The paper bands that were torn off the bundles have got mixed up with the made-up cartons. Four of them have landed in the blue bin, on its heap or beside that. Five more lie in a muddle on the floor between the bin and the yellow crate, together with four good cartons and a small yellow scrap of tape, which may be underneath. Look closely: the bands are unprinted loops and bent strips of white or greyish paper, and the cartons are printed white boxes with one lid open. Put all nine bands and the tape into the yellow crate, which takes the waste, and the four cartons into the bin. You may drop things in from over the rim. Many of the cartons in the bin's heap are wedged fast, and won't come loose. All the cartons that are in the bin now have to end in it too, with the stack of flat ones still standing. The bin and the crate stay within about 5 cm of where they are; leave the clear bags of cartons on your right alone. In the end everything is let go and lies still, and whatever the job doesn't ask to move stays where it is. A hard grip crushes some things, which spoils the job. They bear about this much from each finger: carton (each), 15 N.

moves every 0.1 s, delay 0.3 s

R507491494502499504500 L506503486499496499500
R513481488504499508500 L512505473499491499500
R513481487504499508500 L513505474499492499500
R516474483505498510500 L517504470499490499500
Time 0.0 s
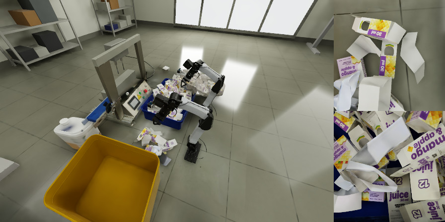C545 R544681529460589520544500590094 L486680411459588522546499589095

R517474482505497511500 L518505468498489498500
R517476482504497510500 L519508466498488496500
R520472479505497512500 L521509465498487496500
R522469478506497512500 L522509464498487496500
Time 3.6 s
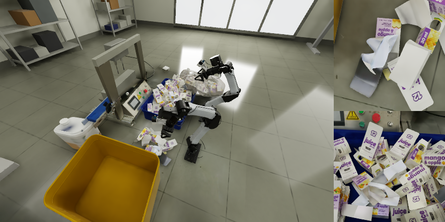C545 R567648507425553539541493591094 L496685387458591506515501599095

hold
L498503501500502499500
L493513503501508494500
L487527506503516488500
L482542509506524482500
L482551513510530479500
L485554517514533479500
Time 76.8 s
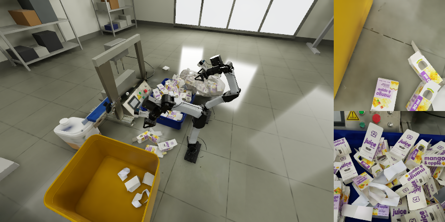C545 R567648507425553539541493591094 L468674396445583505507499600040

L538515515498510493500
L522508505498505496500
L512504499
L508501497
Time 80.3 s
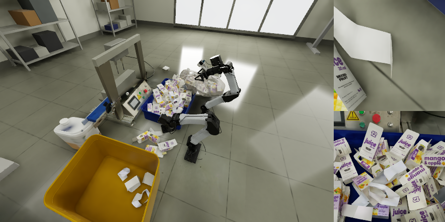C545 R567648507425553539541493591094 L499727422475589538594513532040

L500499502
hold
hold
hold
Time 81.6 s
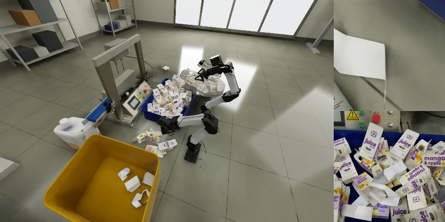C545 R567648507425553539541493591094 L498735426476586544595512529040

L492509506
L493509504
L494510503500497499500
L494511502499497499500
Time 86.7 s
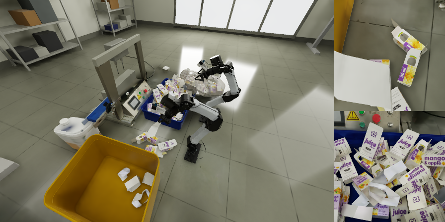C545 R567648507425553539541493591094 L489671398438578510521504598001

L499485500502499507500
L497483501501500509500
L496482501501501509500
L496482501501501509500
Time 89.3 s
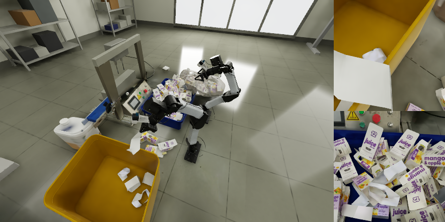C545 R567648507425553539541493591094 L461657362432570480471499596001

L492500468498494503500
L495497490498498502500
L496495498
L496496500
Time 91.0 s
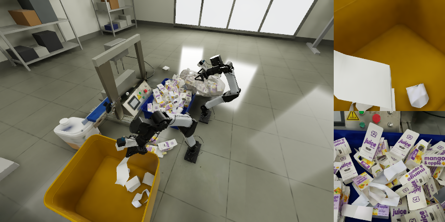C545 R567648507425553539541493591094 L451658330434565462449499586008

hold
L502498501
L502497501
L502497501
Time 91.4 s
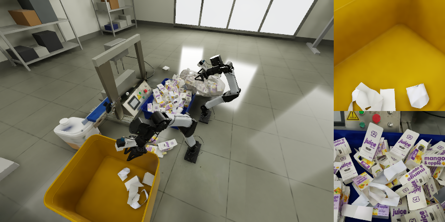C545 R567648507425553539541493591094 L451658330435566462450499586040

L502497501
L503496501
L503496501
L502496501
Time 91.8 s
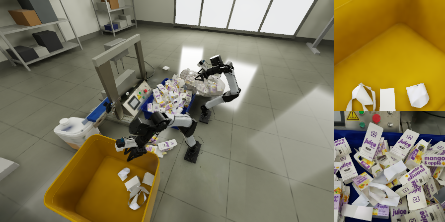C545 R567648507425553539541493591094 L451659330435566462450499586040

L502496501
L502497501
L501498500
hold
hold
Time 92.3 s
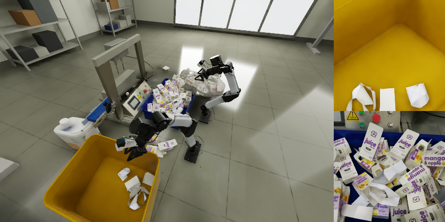C545 R567648507425553539541493591094 L451658330435566462450499586040

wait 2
L498500503
L494501510501503500500
L489503522501506499500
L482505537502509499500
L477508551503512498500
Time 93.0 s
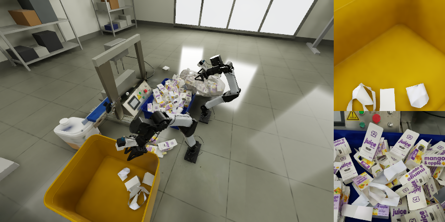C545 R567648507425553539541493591094 L451658330434565462450499586040

L475511564504515498500
L476513574505517497500
L478514585505519496500
L481513595505521496500
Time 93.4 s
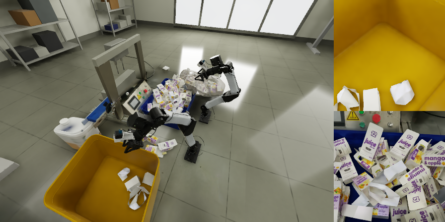C545 R567648507425553539541493591094 L445659343431566471460499592040

L489516604505522495500
L498520611505524493500
L509520615504525493500
L519518617504526493500
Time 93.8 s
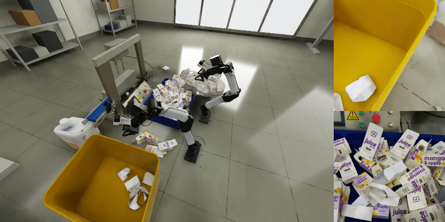C545 R567648507425553539541493591094 L438662374428569490484497599040

L531519617503526492500
L542518615503526492500
L554520611502526492500
L565521604501526491500
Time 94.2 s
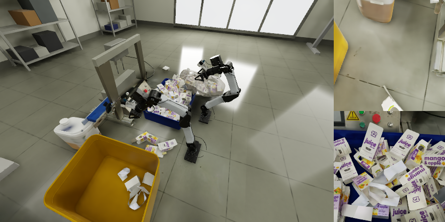C545 R567648507425553539541493591094 L440666409432573512511494599040

L573520595500526492500
L579518586499525492500
L584518575498525492500
L587518564498523493500
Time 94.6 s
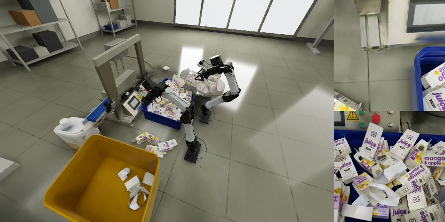C545 R567648507425553539541493591094 L462672453448577536547491588040

L589519552497522493500
L587518541496521493500
L581514533497519495500
L575514524496517495500
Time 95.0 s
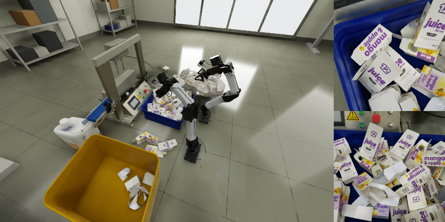C545 R567648507425553539541493591094 L491677480467581549572489568040

L567515516496515495500
L557513510496512496500
L547512505496510496500
L536509502497507497500
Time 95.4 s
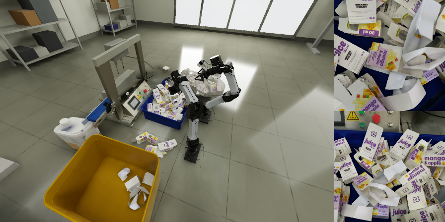C545 R567648507425553539541493591094 L517680490481583552585487551040

L523508499497504498500
L511507497497501498500
L504505497
L501505496
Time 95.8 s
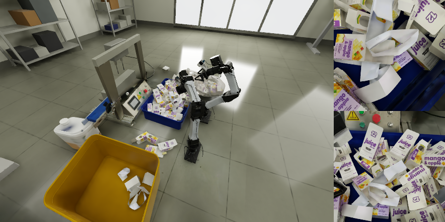C545 R567648507425553539541493591094 L536682494491584553592486537040

L501505496
L501505496
L501505496
L501506496
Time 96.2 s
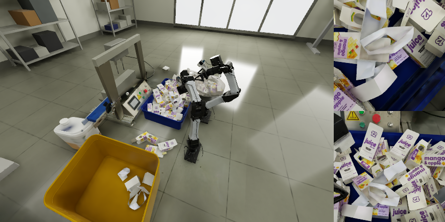C545 R567648507425553539541493591094 L538683494492585553592486536040

L501505496
L501505497
L501503498
L500502499
hold
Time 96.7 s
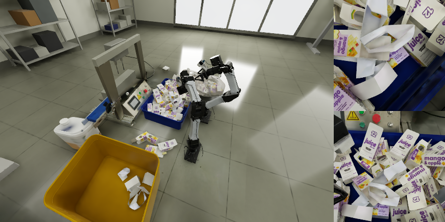C545 R567648507425553539541493591094 L538683494492585552592486537040

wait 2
L498502505
L493507519500503501500
L484515538500505502500
L474526558500507504500
L466538570499510505500
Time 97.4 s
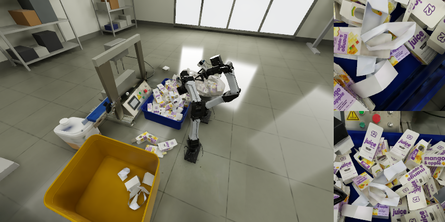C545 R567648507425553539541493591094 L538684493492586551592486537040

L464545571500512506500
L465544565502512506500
L470538553503511506500
L479524539504510505500
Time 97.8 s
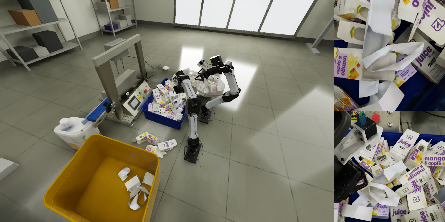C545 R567648507425553539541493591094 L530693509493587548593489534040

L488510525504507504500
L494501516504505503500
L497498511504504502500
L497500510503503501500
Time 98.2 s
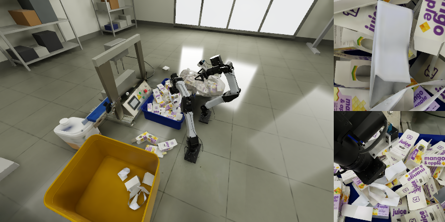C545 R567648507425553539541493591094 L522706522493588548596493527040

L497502509502503501500
L497502509502502501500
L497503508
L497505505
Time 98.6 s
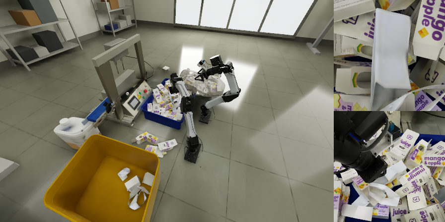C545 R567648507425553539541493591094 L522705524493587549597494524040

L498504503
L499501502
hold
hold
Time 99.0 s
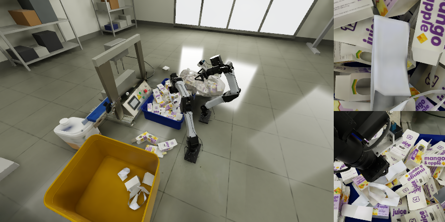C545 R567648507425553539541493591094 L522706525493586550597494523040

hold
hold
hold
L499513507500500500525
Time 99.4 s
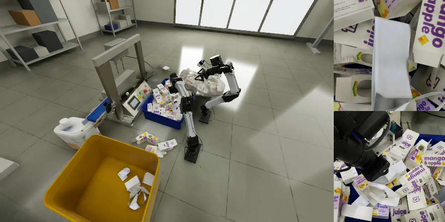C545 R567648507425553539541493591094 L521706526493586551597494523040

L498523514500500500525
L498529516500500500512
L498533515
L500529512
L500522511
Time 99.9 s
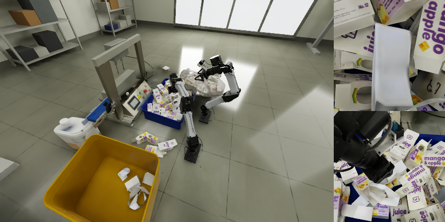C545 R567648507425553539541493591094 L521708528493585552597494522064

L501518509
L501517507
L502515505
L502513505
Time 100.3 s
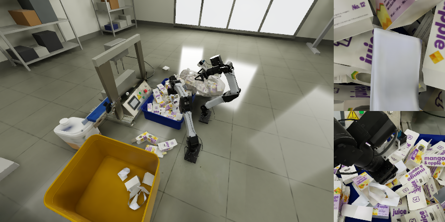C545 R567648507425553539541493591094 L519716532493585552597494523064

L502512504
L502513504
L502512503
L502508502499500499495
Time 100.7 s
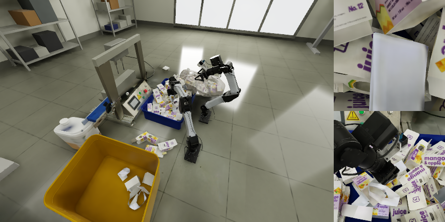C545 R567648507425553539541493591094 L519719534493585552597494523064

L502505501499500499495
L503504501499500499495
L504502500499500500495
L504502499499500500495
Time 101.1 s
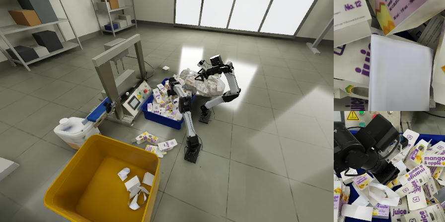C545 R567648507425553539541493591094 L519721535493585552597494522061

L502502498499499500495
L501502498499499500495
L501502498499499500495
L501502498499499500495
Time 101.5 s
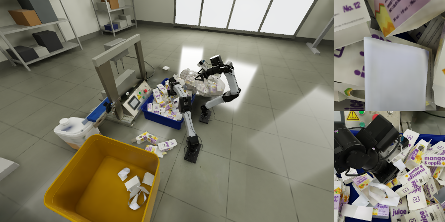C545 R567648507425553539541493591094 L519722536493585552597494522054

L501502498499499500495
L500501499499500500495
L500500499499500500495
L500500499499500500495
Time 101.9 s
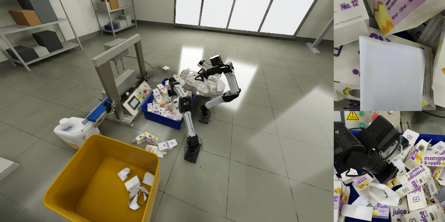C545 R567648507425553539541493591094 L519722535493585551597494522047

L500499499499500500508
hold
hold
hold
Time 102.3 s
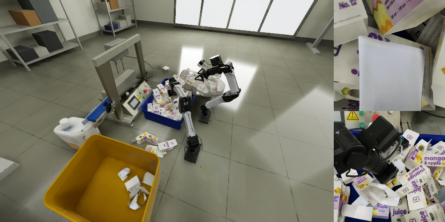C545 R567648507425553539541493591094 L519722535494586551597494522045

L499502501
L499502501
hold
hold
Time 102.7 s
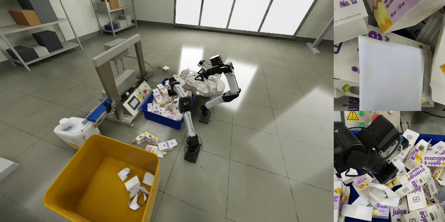C545 R567648507425553539541493591094 L519722535494586551597494523045

hold
L497489504505499501500
L494478507508499502500
L495460502511499503500
L497443495512499504500
L501427481513498503500
L503416470514497503500
